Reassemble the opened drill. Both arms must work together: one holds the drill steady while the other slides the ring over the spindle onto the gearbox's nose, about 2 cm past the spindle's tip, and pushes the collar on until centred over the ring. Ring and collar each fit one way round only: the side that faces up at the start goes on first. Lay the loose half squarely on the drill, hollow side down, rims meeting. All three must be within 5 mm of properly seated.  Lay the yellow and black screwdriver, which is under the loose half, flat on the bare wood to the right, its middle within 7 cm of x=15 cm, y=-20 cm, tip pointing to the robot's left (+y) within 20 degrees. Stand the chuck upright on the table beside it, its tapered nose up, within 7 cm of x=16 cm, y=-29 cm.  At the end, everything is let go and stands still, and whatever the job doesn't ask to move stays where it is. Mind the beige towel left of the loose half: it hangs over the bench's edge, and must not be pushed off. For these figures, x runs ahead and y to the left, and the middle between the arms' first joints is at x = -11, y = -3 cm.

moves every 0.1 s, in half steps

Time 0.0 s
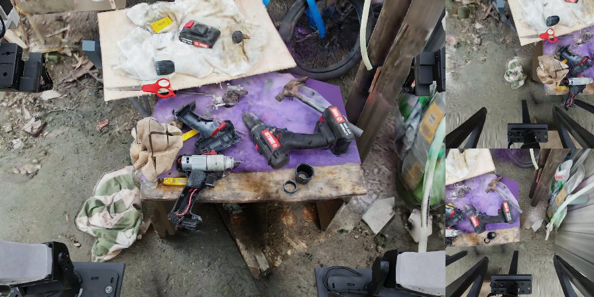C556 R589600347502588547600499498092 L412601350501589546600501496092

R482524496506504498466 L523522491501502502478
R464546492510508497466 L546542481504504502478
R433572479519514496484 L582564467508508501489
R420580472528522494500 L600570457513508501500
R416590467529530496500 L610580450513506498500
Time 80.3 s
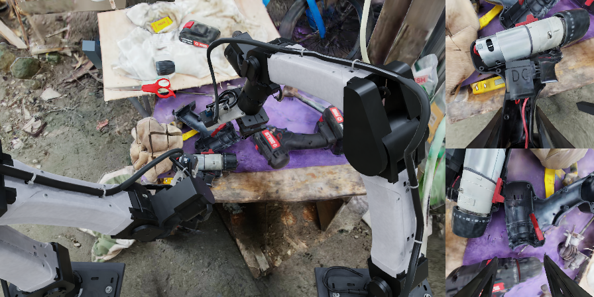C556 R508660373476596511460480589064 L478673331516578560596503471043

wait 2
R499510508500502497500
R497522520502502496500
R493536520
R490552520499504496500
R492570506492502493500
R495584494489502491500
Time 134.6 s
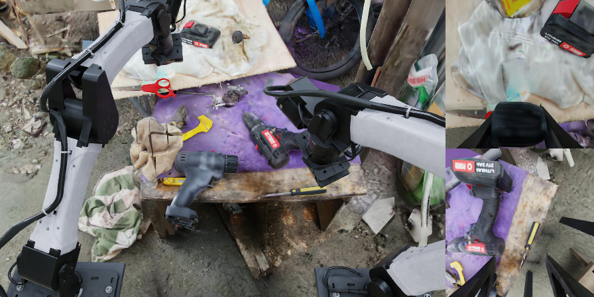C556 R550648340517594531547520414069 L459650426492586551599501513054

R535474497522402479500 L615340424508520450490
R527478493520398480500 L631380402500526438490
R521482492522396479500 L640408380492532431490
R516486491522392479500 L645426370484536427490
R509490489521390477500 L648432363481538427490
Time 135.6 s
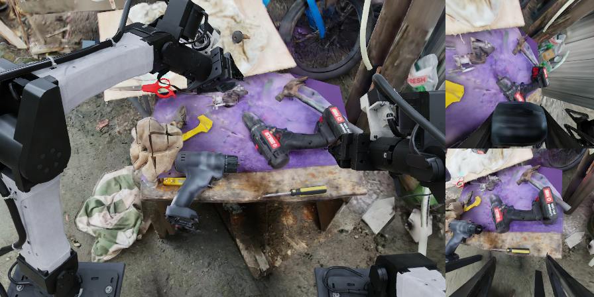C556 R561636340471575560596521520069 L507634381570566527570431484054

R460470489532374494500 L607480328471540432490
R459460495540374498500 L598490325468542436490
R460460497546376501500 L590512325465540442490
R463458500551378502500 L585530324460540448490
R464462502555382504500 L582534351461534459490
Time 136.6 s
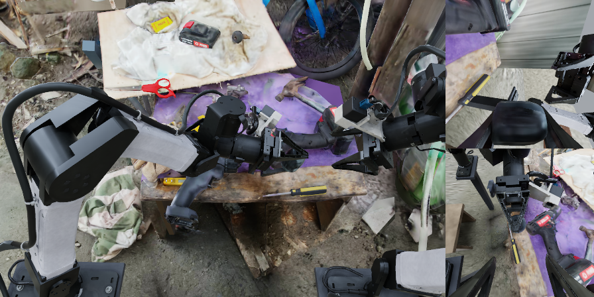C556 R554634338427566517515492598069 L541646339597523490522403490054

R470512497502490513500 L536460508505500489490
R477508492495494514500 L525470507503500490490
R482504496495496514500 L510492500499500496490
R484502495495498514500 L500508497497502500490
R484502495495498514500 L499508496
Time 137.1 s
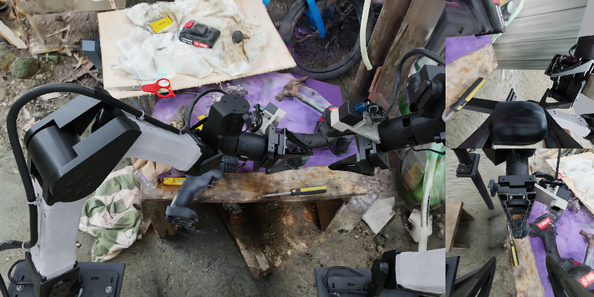C556 R552635338426566516513490599069 L543644340597522491521403490054

R484504495495498514500 L499508496
R484504495495498514500 L501506494
R484502495495498514500 L501506494
R485502496495498514500 L501504494
R485502496495498514500 L501504494
R485502496494498512500 L501504494
R485502496494498512500 L501502494
R485502496494498512500 L501504494
R485502496494498512500 L501504494
R485502496494498512500 L501504494
R486502495495498511500 L501504494
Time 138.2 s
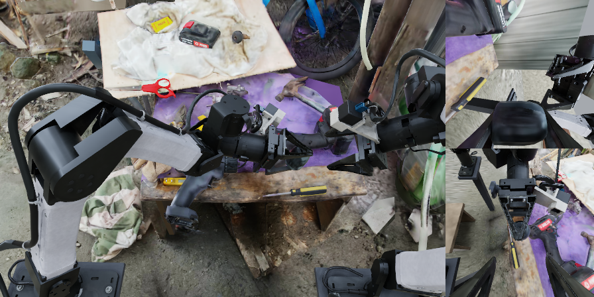C556 R551635338425564515513491599069 L543645340597523491522403490054

R489502495496500508500 L501504494
R493502498 L501502494
R497500500 L499500496
R497502500 L499498496
L499498496
R491506501 L499498496
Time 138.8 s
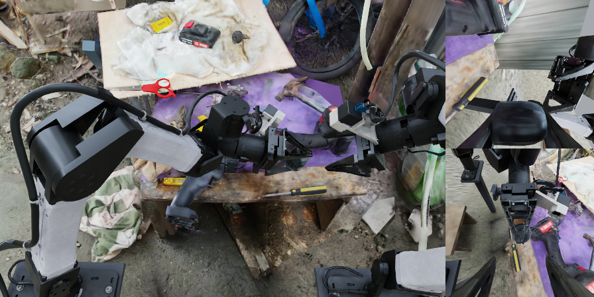C556 R550635338423563514512492599069 L543646339597523491522403490054

R484512502 L500498497
R474518502 L502498496
R468522501 L502498496
R466524500495504504500 L500498497
R467522499494506502500 L500496497
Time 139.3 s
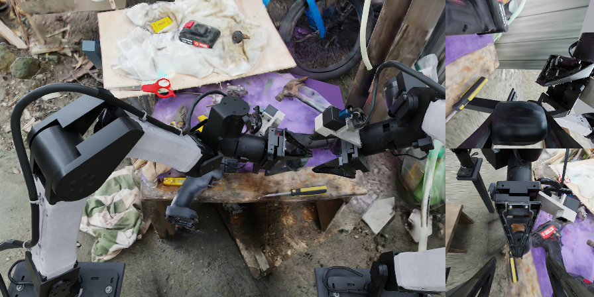C556 R545640339423562514510490599069 L543646339597523491522403491054

R478512496494506502500 L500496497
R482508499494506502500 L500496497
R484508502497506500500 L500496497
R483510500497506500500 L500496497
R489508498496506498500 L500496497
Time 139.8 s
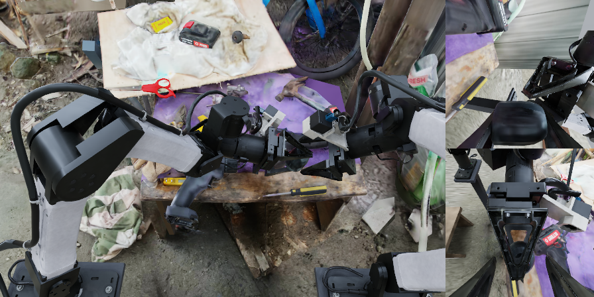C556 R540643340422561514511491599069 L543646339597522490522403491054

R492508499496506498500 L502496499
R491508501 L502496499
R490510500
R494506499
R497506500498504497500
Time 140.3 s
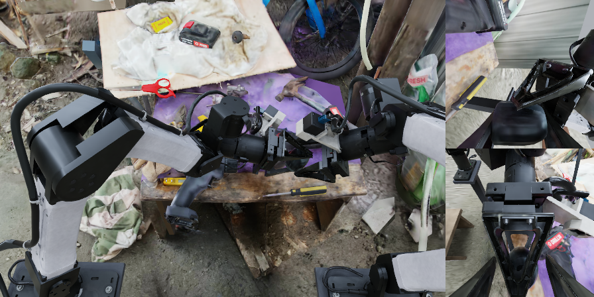C556 R537644340422561513511493599069 L543646339597522490521403491054

R497506502
R500506503
R503506500
R506504501499504496500
R504504502
R504504502
R503504500
R503502500
R504504502
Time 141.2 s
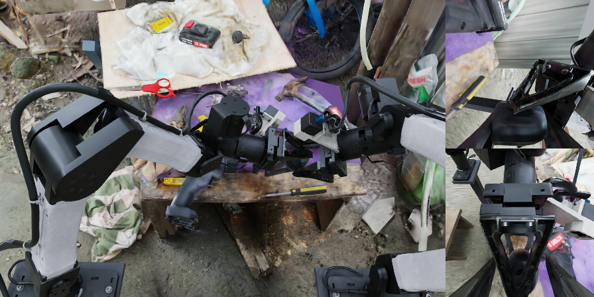C556 R537645340422561513511493599069 L543646339597522490521403491054

R506502501
R506502501
R504502502
R504502502
R506502501
R506502501500504497492
R504502502500504497492
R506502501500504497484
R504502502500504497484
R504502502500504497484
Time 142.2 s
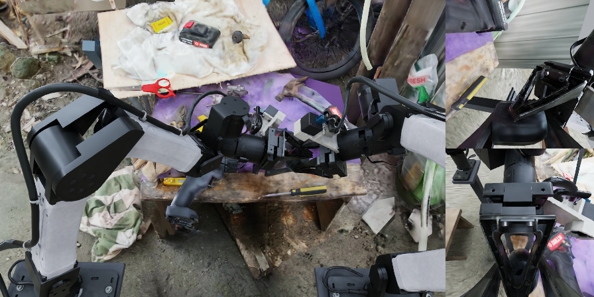C556 R537645340422561513511493599049 L543646339597522490521403491054

R504502502500504497484
R506502501500504497484
R504502499500504497484
R504502499500504497492
R506502501500504497492
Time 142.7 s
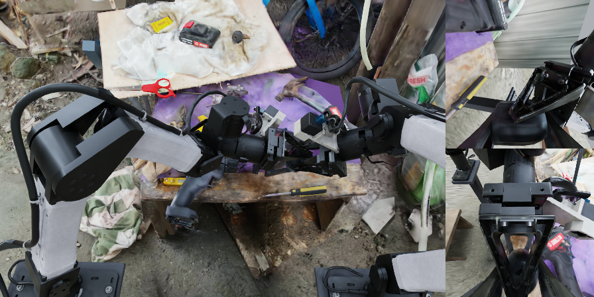C556 R537645340422561514512493599041 L543646339597522489521403491054

R506502501500502497492
R504502502
R504502502
R504502502
R504502502
R506502501
R504502502
R504502502
R504502502
R506502501
R504502502
R504502502
R504502502
R504502502 L501498502500500500521
R504502502 L501498502500500500521
L500500500501500502514
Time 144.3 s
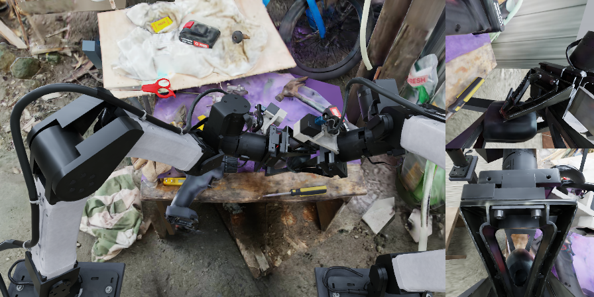C556 R537646340423563514512492599041 L543644339597521490520403490073

R498494501 L496510498
R498492501 L496510498
R497494500 L496510498
R497494500 L496510498
R497494500 L496510498
R497494500 L479486505504498499500
R497492500 L461460514508494494500
R497492500 L431458511506496495500
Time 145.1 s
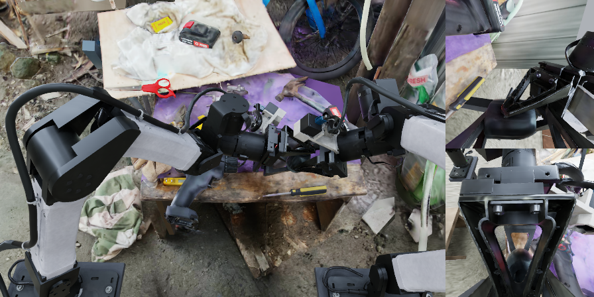C556 R537645340423562515512492599041 L541643340597522491521403490073

R500496500 L405464512504498499500
R525500511498506497490 L387466511504496499500
R549500523498510494490 L381466503505496496500
R580508531497516490490 L371474503502484499500
R597512541499516488490 L363486506497476502500
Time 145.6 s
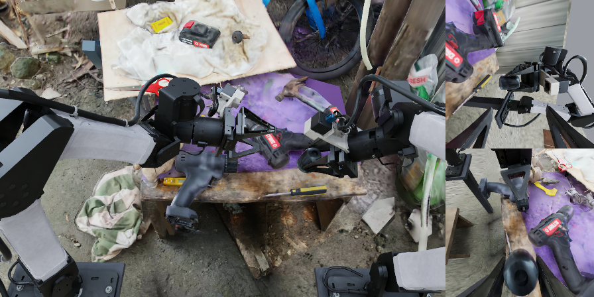C556 R546648341426565517521497598041 L519634345598520502520403489074

R605516539499516486490 L360488508495470504500
R608520535498514484490 L360484508495468504500
R605524535500512483490 L365486502495472504500
R604528533500512483490 L370488498494474502500
R579552519498508487490 L390498496496480501500
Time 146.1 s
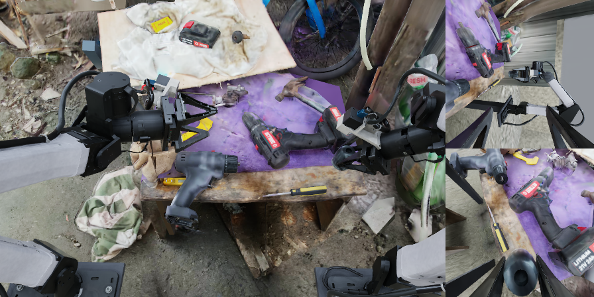C556 R567654346436574523535501594041 L491625350594520526522403495074

R556574506496506491490 L410506492493486500500
R524582500 L436518487491492501500
R502586489491500501490 L454524484491498501500
R492572489492498503490 L476526480491502501500
R491558491494498505490 L487530479491504501500
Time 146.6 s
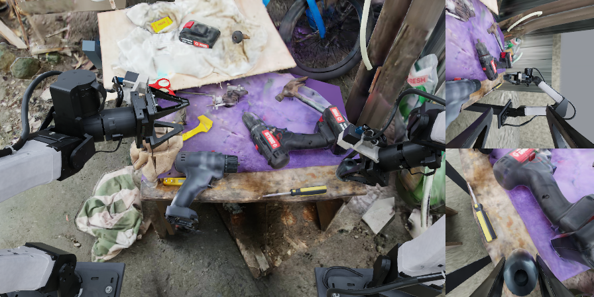C556 R572670347440577523537500593041 L481623351592520534522403497074

R492538493496498505490 L493530480493506500500
R494526495496500505490 L494530482493504500500
R495518494496500505490 L494530482493504500500
R494518492495500504490 L494530482493504500500
R494514492495498504490 L495528484493504500500
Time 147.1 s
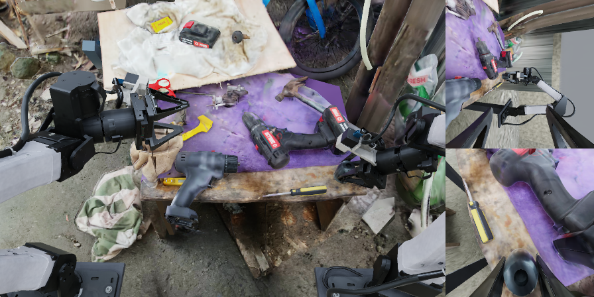C556 R571672348440576524537500593041 L480623351592520533522403498074

R492512493 L494526485493504500500
R494512492 L494526485494504502500
R494512492 L494526485494504502500
R494512492 L494526485494504502500
R494512492 L495524486493504500500
R494512492 L495524486493504500500
R494512492 L495524486493504500500
R494512492 L495524486493504500500
R494512492 L495524486493504500500
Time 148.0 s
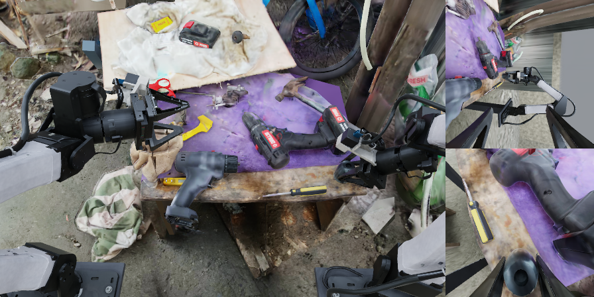C556 R571672348440576524537500593041 L480624350592521532522403498074

R494512492 L495524486493502500500
R494512492 L495524486494502502500
R494512492 L496516491
R494510492 L498510494
R494512492 L498510494
R494512492 L498510494
R494510492 L498510494
R494510492 L498510494
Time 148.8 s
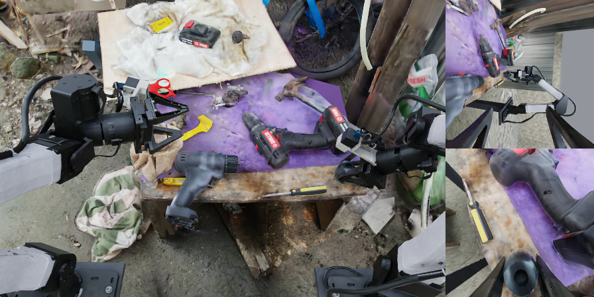C556 R571672348440576524537500593041 L480626349592522531523403500074

R494512492 L498510494
R494512492 L499506496
R494510492 L499502498
R494512492
R494512492
R494512492
R494510492
R494510492
R494510492
R494512492
R494512492497498502532
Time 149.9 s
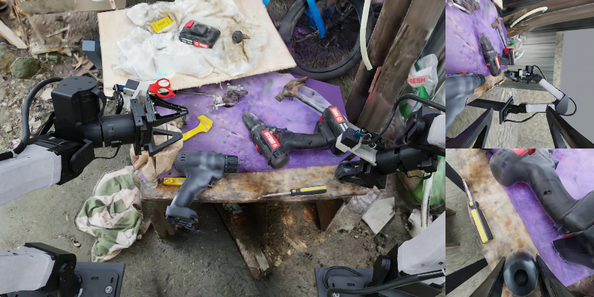C556 R571672348440576524537500593041 L480626349592522531523403500074

R494510492497498502532
R496506495498498501519
R500496503
R498496504
R498496504
R498496504
R498496504
R510484507
R524470512506498498500
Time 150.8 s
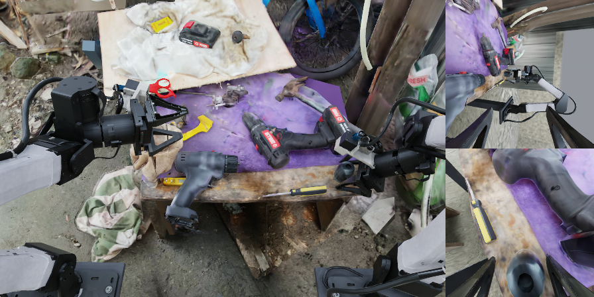C556 R571673346438576521536504593071 L480626349592522531523403500074

R537454513509500496500
R548444515514500495500
R554424510515502494500
R557406510519500491500
R556390509519500491500
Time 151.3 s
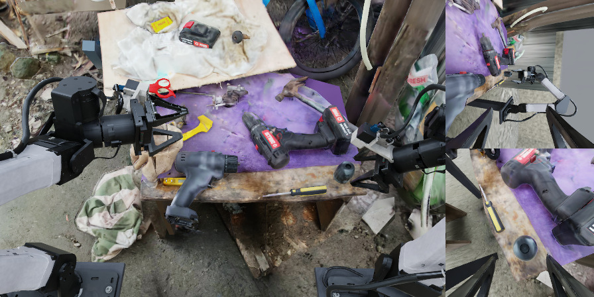C556 R577663344437575520537507593071 L480626349592522531523403500074

R552384504519498491500
R544396503516498491500
R537410503517498490500
R530434503515498489500
R526450501511498492500
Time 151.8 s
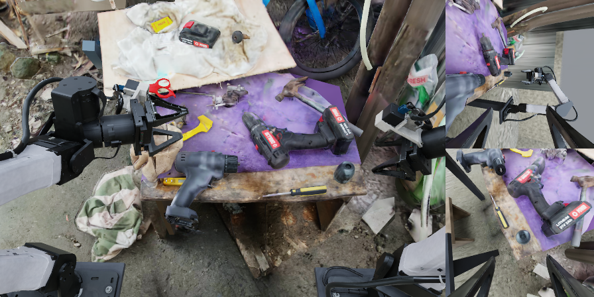C556 R582647342437574521536504593071 L480626349592522531523403500074

R521464502509500491500
R518474504509500491500
R517478503509502491500
R515478504509502491500
R515478504509502491500
R515478504509502491500
R515480504507502492500
R514480502507502492500
R515480504507502492500
R515480504507502492500
R515480504507502492500
R515480504507502492500
R515480504507502492500
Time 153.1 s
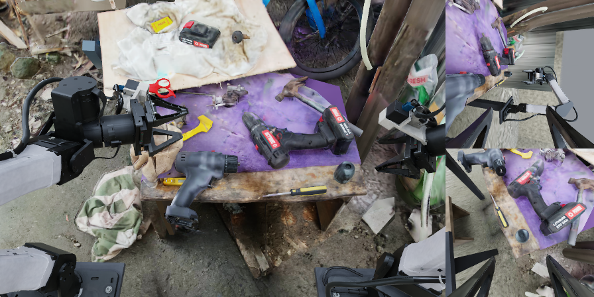C556 R583645343438575522536502593071 L480626349592522531523403500074

R511482502507502492500
R507488500505500496500
R504494499
R503498500
hold
